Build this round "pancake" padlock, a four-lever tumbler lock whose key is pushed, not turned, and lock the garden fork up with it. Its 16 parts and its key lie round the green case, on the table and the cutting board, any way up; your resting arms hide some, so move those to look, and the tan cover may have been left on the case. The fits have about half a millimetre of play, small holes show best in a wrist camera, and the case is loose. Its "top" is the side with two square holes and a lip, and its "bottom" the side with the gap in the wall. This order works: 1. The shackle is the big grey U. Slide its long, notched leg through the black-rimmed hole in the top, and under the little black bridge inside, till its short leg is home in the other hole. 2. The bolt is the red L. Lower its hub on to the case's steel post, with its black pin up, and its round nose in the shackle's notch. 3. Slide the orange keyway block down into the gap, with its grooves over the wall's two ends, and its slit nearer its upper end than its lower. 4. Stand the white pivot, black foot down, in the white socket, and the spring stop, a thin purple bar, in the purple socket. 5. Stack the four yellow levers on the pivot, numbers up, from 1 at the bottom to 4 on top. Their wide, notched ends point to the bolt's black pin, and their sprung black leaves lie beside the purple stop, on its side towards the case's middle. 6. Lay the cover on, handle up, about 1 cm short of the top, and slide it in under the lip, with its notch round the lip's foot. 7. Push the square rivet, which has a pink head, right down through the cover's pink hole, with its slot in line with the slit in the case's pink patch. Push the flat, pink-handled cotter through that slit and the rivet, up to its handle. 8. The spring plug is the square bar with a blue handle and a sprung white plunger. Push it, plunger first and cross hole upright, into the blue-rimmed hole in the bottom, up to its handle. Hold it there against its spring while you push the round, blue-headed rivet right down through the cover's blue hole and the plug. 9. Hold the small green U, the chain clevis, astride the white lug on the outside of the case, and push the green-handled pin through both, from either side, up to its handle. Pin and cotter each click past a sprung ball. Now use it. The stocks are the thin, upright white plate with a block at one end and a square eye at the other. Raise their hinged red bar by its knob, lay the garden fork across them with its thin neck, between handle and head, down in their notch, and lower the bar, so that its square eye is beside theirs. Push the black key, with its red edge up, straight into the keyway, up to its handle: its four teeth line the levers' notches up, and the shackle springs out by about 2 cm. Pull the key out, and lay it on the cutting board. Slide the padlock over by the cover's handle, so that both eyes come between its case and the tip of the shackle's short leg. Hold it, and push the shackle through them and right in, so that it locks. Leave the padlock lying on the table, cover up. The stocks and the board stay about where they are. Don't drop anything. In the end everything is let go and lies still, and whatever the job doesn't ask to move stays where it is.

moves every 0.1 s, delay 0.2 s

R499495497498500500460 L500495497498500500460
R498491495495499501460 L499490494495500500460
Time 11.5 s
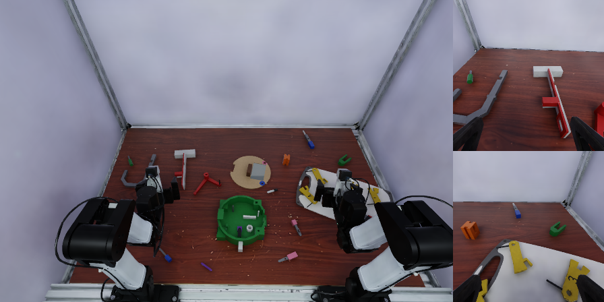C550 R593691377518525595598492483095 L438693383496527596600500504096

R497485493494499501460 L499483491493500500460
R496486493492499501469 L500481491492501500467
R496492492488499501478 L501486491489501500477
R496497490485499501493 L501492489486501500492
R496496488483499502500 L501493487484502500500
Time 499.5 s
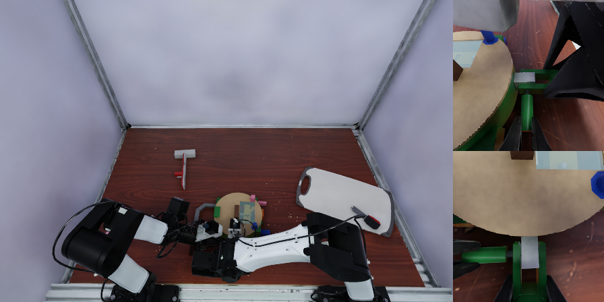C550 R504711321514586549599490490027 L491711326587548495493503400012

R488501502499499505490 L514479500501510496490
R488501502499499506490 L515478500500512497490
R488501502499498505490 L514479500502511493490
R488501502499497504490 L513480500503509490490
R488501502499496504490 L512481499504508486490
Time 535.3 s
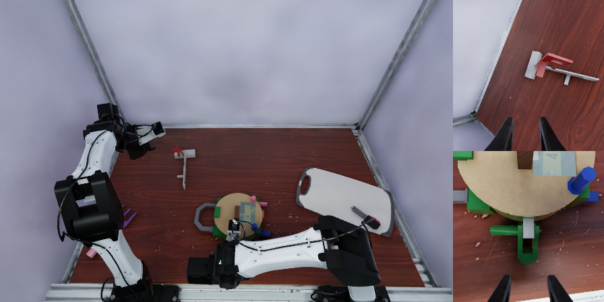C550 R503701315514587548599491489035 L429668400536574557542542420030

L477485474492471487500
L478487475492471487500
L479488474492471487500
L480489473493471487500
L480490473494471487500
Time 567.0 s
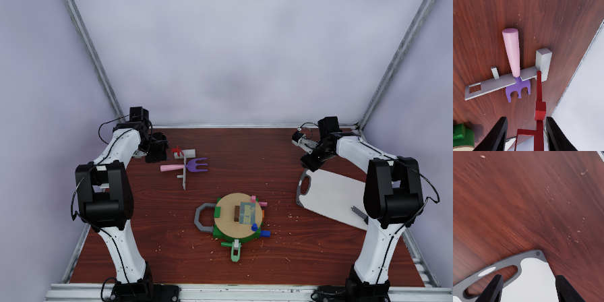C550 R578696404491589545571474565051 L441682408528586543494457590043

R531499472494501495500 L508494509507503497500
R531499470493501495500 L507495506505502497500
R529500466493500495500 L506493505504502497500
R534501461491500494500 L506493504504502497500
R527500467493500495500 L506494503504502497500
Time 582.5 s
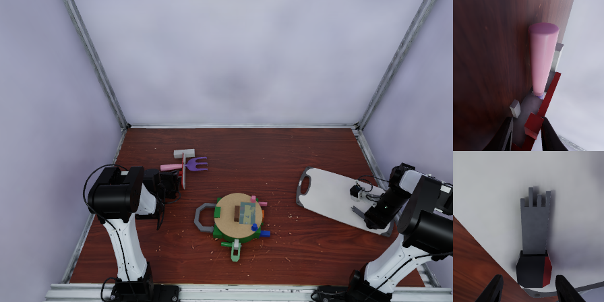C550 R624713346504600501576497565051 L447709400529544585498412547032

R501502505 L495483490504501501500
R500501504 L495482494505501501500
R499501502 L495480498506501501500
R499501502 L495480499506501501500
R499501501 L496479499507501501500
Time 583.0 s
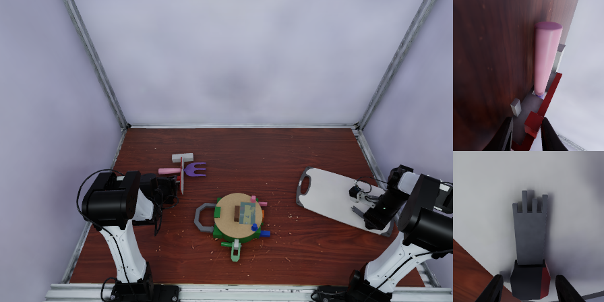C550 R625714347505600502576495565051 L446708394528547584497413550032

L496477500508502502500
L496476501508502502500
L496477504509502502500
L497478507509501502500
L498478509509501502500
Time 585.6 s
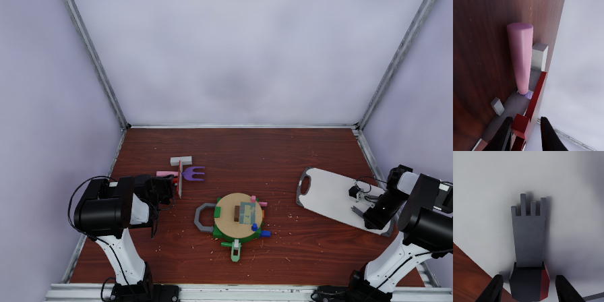C550 R625715348504600502576495565051 L444703392529543586499411545032

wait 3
R500500500500499500460
R500500500500499500460
R500500500500499500466
R500500500500500500466
R500500500500500500466
hold
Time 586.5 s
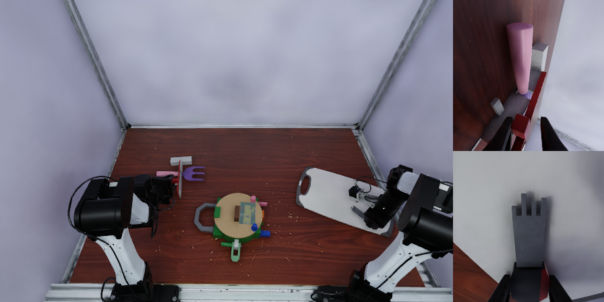C550 R625715348504600502576495565035 L444703392529543586498411545032

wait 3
L501503500
L502505500
L502507500
L503509501
L503509501
L502509500
L501508500
L501509499
L501509499
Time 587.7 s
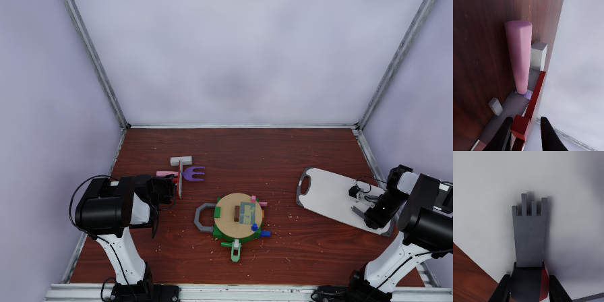C550 R624715348504600502576495565035 L444703392529542586498410544032

L501509499
L501508499
L500505499
L500503499
hold
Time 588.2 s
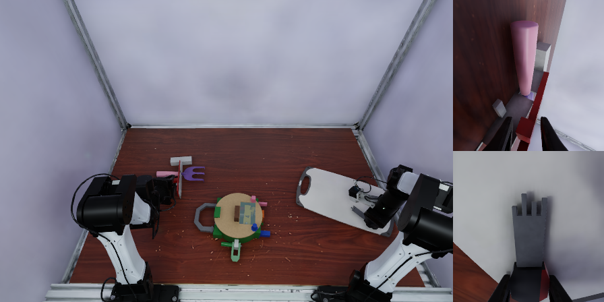C550 R624715348504600502576495565035 L444705392528543586498411545032

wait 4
L500501500500500500495
L500501500500500500495
L500500500500500500494
L500499500500500500494
L500499500500500500494
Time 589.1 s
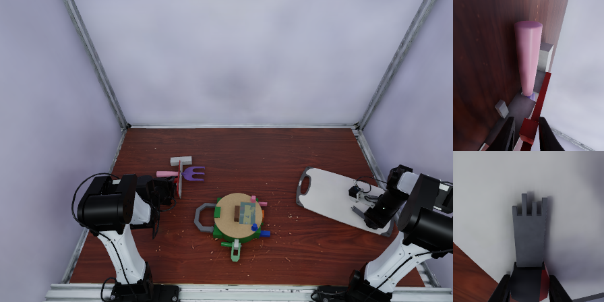C550 R624715348504600502576495565035 L444705392528543586498411545026

L500499500500500500494
L500499500500500500494
L500499500500500500494
L500499500500500500494
L500499500500500500495
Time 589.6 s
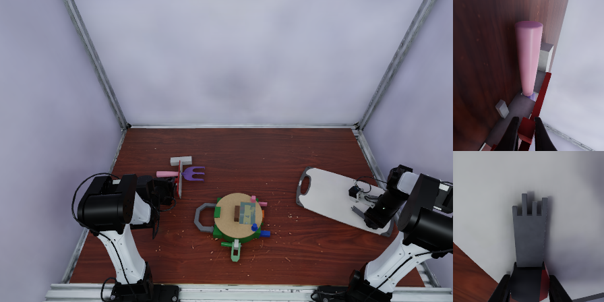C550 R624715348504600502576495565035 L444705392528543586498411545018

L500499500500500500495
L500499500500500500507
hold
hold
hold
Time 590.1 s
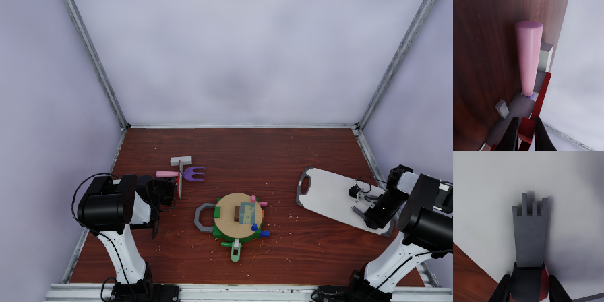C550 R624715348504600502576495565035 L444705392528543586498411545018

L500502500
L500505500
L500507500
L500510501
L501510504
L502509507
L503509509
L504508510
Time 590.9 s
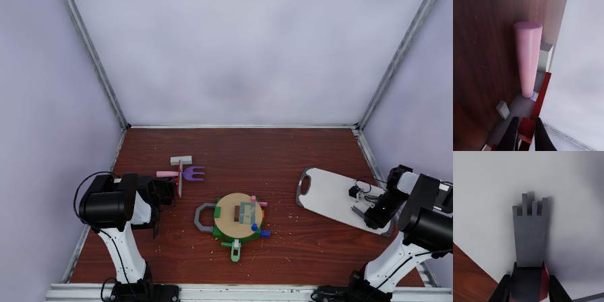C550 R624715348504600502576495565035 L445706393528542586498410544018

L504509510
L504509510
L503509510
L503509509
L503509507
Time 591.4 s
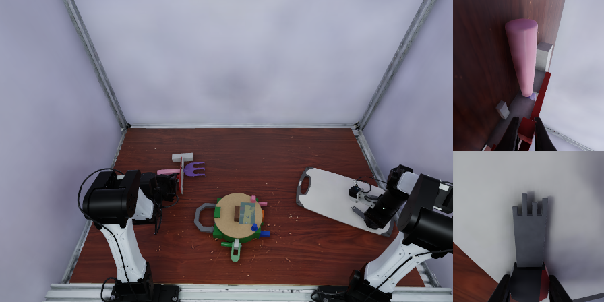C550 R624715348504600502576495565035 L446706398528541587498410543018

L503509506
L503509507
L502510506
L502510504
L501510501
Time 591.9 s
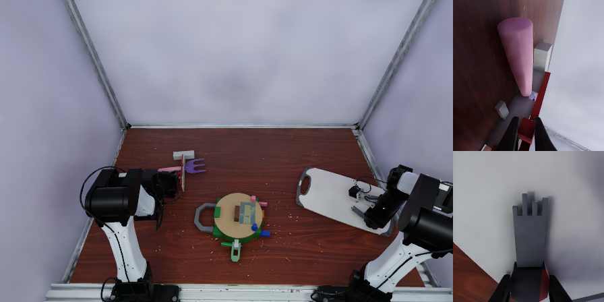C550 R624715348504600502576495565035 L447705401528541587498410543018

L501510500
L501510500
L501510500
L501510499
L501510497
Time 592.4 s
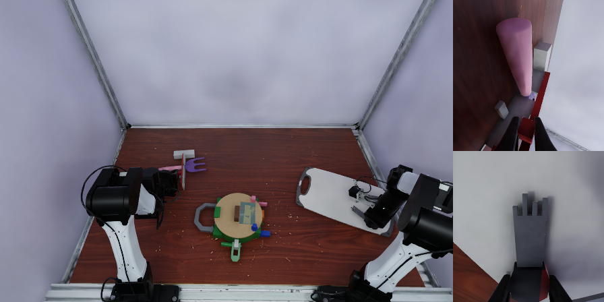C550 R624715348504600502576495565035 L447705402529541587498410543018

L500509496497500500500
L500509496497500500500
L500508496497500500500
L500508496496500500500
L500508495496500500500
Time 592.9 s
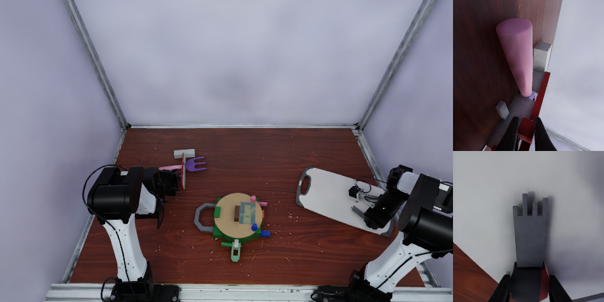C550 R624715348504600502576495565035 L447706403528540587498409542018

L500508495496500500500
L500508496496500500500
L500508496497500500500
L500507496497500500500
L500507496497500500500
L500506496
L500506497
L500506496
L500506497
L500505497
L500505497
L500505497
L500505497
L500505497
L500505497
L500505497
L500504497
L500504497
L500503498
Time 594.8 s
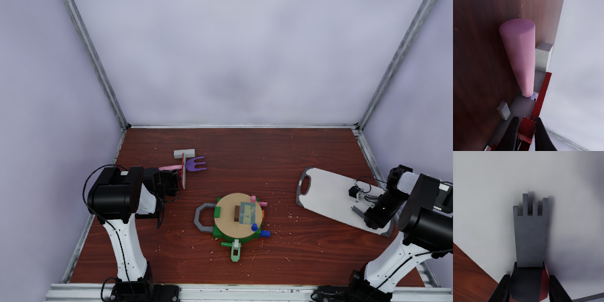C550 R624715348504600502576495565035 L447706402528541587499410543018

L500503498
L500502499
hold
hold
hold
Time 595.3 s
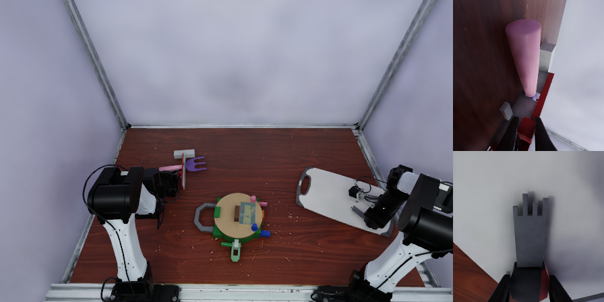C550 R624715348504600502576495565035 L447707402528542586498410544018

L500502500
L500503500
L500503500
hold
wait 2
L500500500501500500515
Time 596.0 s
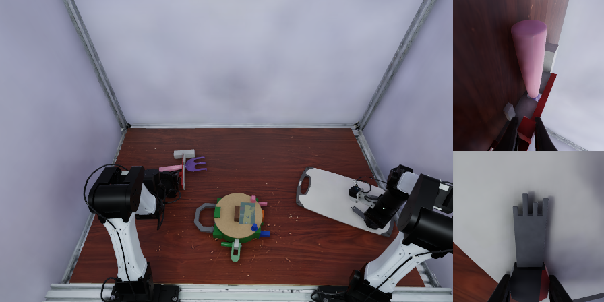C550 R624715348504600502576495565035 L447708402528542586498410545019

L500500500501500500515
L500498501501500500509
L500494504
L500494504
L500494504
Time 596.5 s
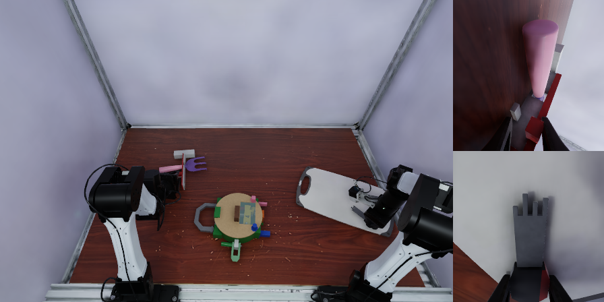C550 R624715348504600502576495565035 L447709401529544585498411546033

L500494503
L500494503
L500494503
L500494503
L500494503
L500494503
L500495503
L500495503
L500495503
L500495503
L500496503
L500496502
L500496502
L500496502
L500496502
L500496502
L500496501
L500496501
L500496502
L500496501
L500496501
L500494503
L500491504
L500491504
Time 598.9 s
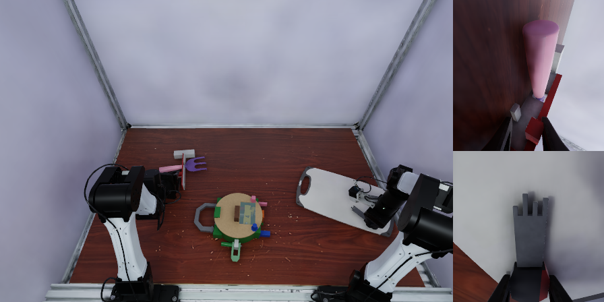C550 R624715348504600502576495565035 L447709401528544585498412547033

L500492504
L499492504503500500500
L500491504504500500500
L500491504504500500500
L499491504504500500500
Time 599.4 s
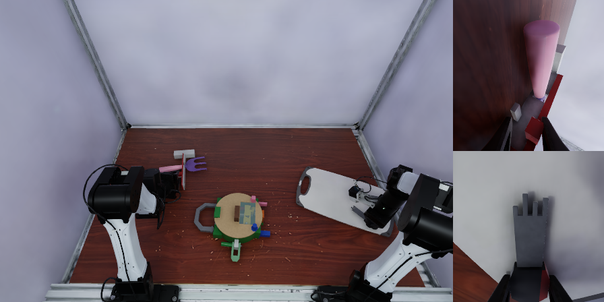C550 R624715348504600502576495565035 L447709401528546584498412548033

L499492504504500500500
L500492504504500500500
L500492504503500500500
L500492504503500500500
L500492504503500500500
L500492504503500500500
L500493504503500500500
L500493504503500500500
L500494503
L500495503
L500497502
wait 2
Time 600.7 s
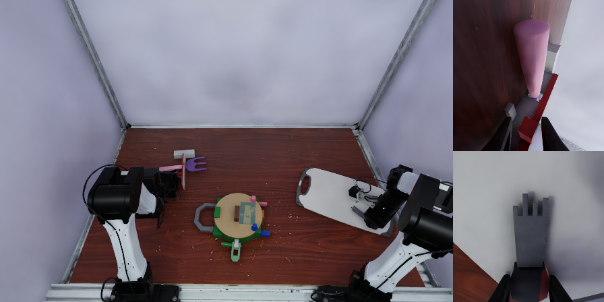C550 R624715348504600502576495565035 L447708402528543586498411546033

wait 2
L498499496
L496498492
L495496486
L496498481
L495501482
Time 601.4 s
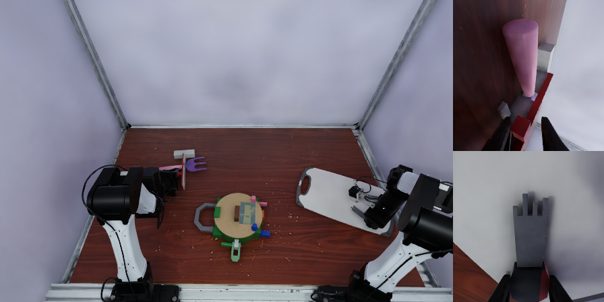C550 R624715348504600502576495565035 L447705402528542586498410544033

L495502484
L496503485
L496504485497502500500
L497505485497502500500
L497506484496502500500
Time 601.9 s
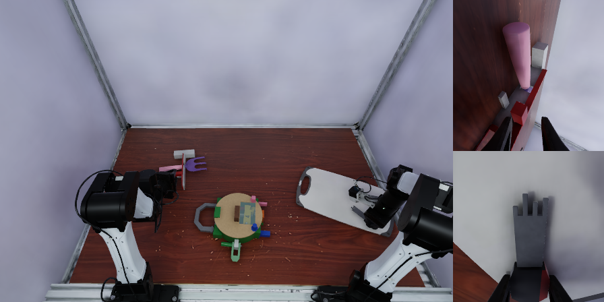C550 R624715348504600502576495565035 L445702398527540587497410543033

L498508483496502501500
L499509486496502501500
L500511489496502501500
L500513491495502501500
L500513491495502501500
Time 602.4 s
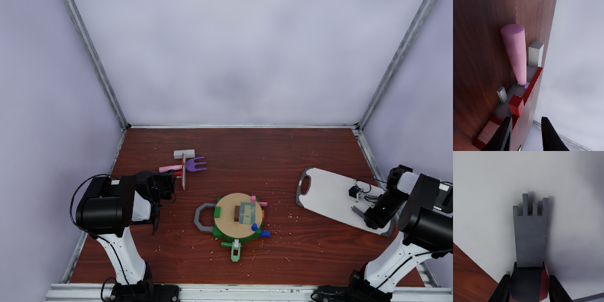C550 R624715348504600502576495565035 L444700396527539588497409542033

L500512491495502501500
L500512491496502501500
L500511492496502501500
L500507494
L500504497
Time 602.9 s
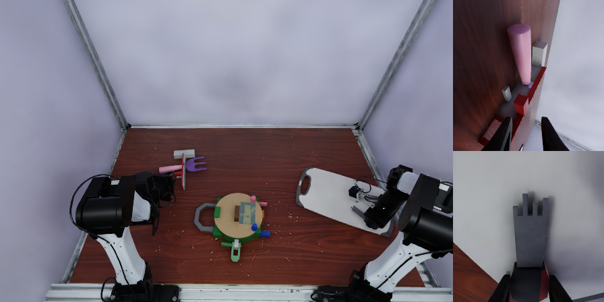C550 R624715348504600502576495565035 L444702394528542586498410544033

L500502499
hold
hold
hold
R500488501 L494495491500500500489
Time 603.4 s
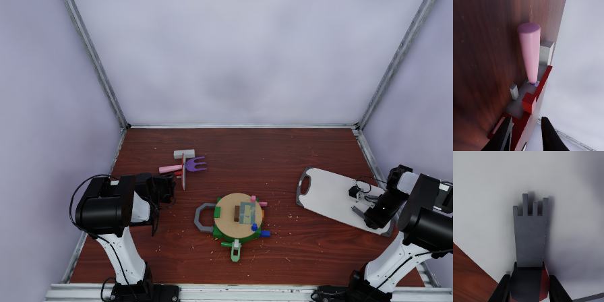C550 R624715348504600502576495565035 L444703393529544585499411546033

R499476501 L488491482500500500489
R490466509504494497490 L500480483503506504494
R483458519509488493490 L516472490505513508500
R473460526513483491490 L532474497505519511500
R471466528514481490490 L539481498504522512500
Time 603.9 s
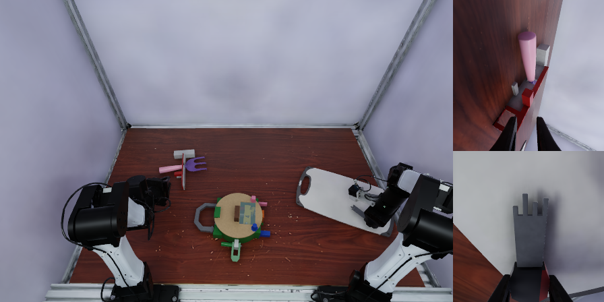C550 R621710349505600504573494569035 L442698389529542586502410543023

R482479519510487492490 L530490500502517509500
R482484517510487492490 L529491500502517510500
R479485518512486492490 L531488500503518511500
R483485517511488493490 L527487501503515509500
R478481520514487493490 L529484500505516509500
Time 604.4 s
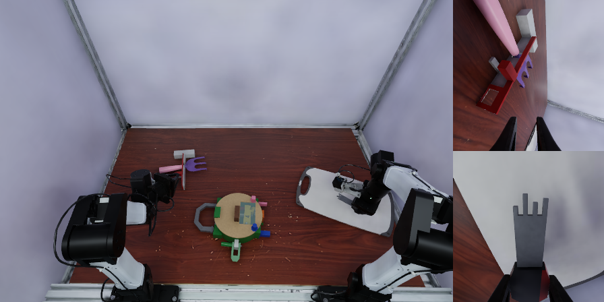C550 R609702357510598517555480581035 L454693387543544579523410537023

R476481522515486492490 L530486498505517510500
R480483518513488493490 L527488499504515508500
R476482519514487494490 L529485498505517508500
R474481520516487494490 L530485496505518509500
R478482517514489495490 L527486497505516508500
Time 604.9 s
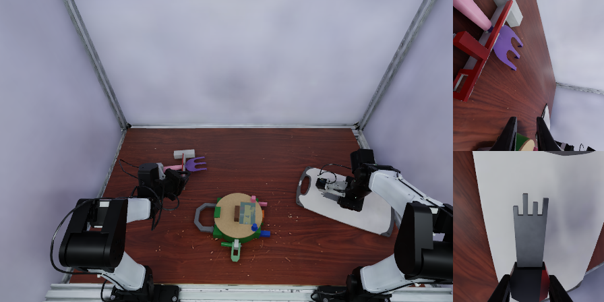C550 R598699362510595530537469587035 L463689385553545572538412527023

R473480517515487495490 L529485495506517508500
R471479518517486496490 L530485493506518508500
R474481515516488496490 L527486494505516507500
R470480514516487497490 L529485493506517507500
R468479515517487497490 L529485491507518507500
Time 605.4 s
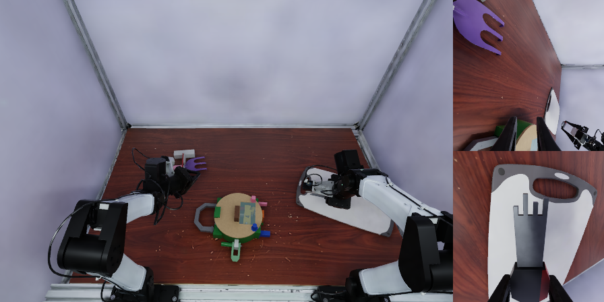C550 R584696364506590542518457589035 L474686382563547562551415513023

R471480514516488498490 L527487491506517506500
R468479512517488499490 L528485490507518506500
R466478511518487500490 L529484489507518506500
R467478510517488500490 L527485490507517505500
R465477508518487501490 L528484488507518505500
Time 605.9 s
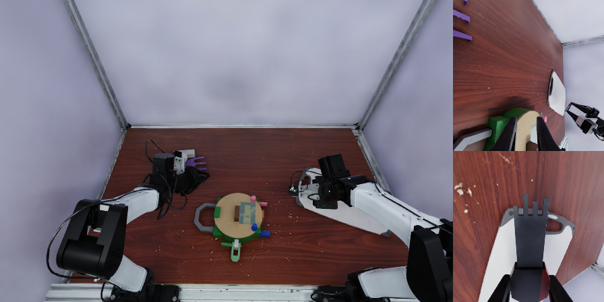C550 R571694365499585553501447585035 L483684378570549551559419497023

R464476507519487502490 L528485486507519505500
R466477506518488502490 L526486487507517504500
R464476504518488503490 L527486485507518504500
R462476502518488504490 L526488483507519504500
R464476501517488504490 L525487484507518503500
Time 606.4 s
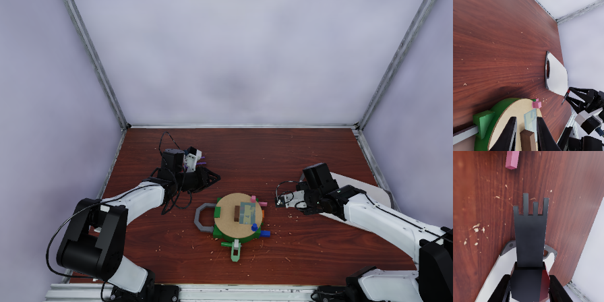C550 R556692363487578561484438577035 L491681372577551539561423479023

R463476498517488505490 L526487482507519503500
R462476497518488506490 L527489480507519503500
R465477496517489506490 L525489482506518503500
R469480497515490506490 L526490478507520502500
R471480498514492507490 L528491475507523503500
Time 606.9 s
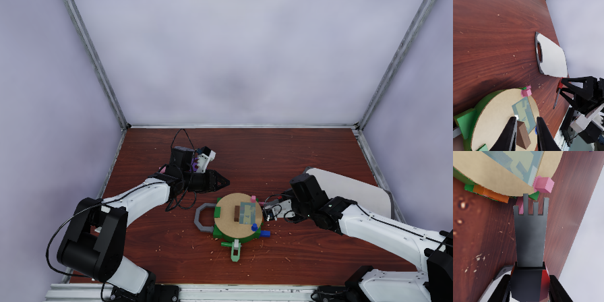C550 R541691356472571564470430565035 L500678365582552525558429460023

R480481502512495507490 L530494469507526503500
R487480506511498506490 L530495468506526502500
R494479510510501506490 L521500475504520502500
R495479510509501506490 L518506479502516501500
R495480509508501505490 L516508483501513501500
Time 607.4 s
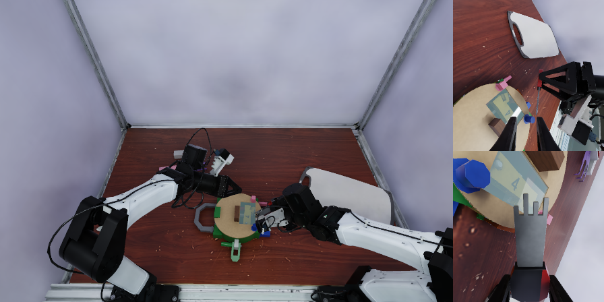C550 R535691354466567566466426558035 L508675354585553507546435439023

R496480509508501505490 L517508484500513501500
R496483508507501504490 L516506486500511500500
R497488506505501503490 L515504492500508500500
R498494503 L514503495500505499500
R499497501 L514503498500504499500
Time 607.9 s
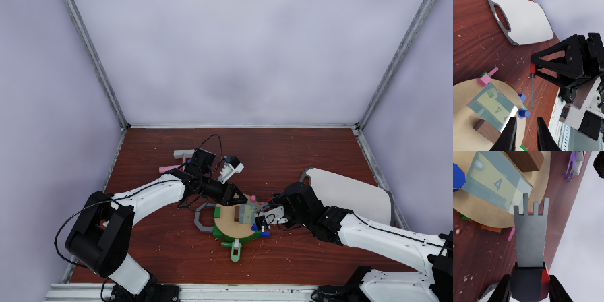C550 R534687356464561570470421553035 L512679349584554497539437433023

L515503500
L515503501
L515502501
L512501502
L509500503
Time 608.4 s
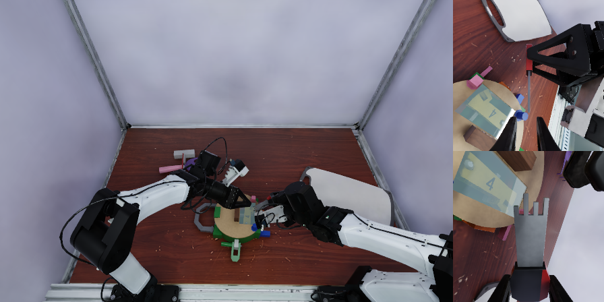C550 R534686356464561571470420553035 L515681347584554495536437431023

L507501504
L506501503
L506502503
L506501503
L506500503
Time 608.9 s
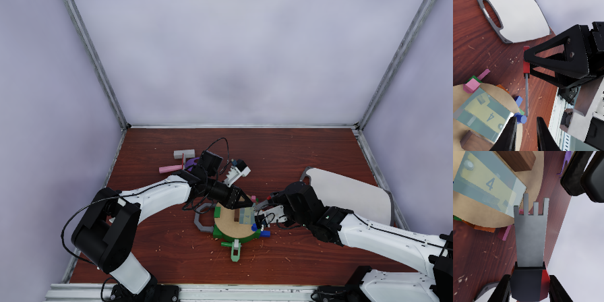C550 R534686356463560571470420553035 L515680347584554495536437431023

L504498502
L503497502
L501498502
hold
hold
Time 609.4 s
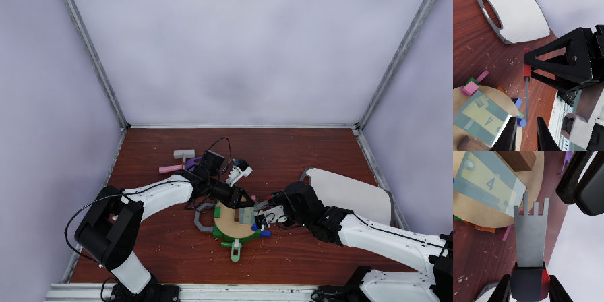C550 R534687356464561571470421553035 L517681348584554494536436432023

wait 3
L502503499
L505505499
L508507499500501501500
L509508499
L511508499
